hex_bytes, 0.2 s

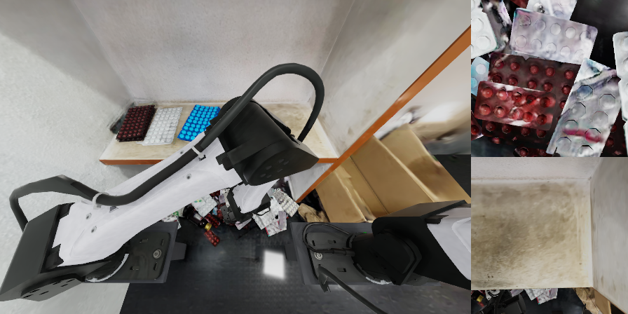R 177 -2 279, 2 87 49, 100 -1 -1, 43. L -18 607 156, -16 95 28, 91 3 42, 3. Camera 688, -1 81 58, 100 1 0

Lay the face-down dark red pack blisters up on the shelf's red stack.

8008008008008008008A66B795178F79A63289BF74
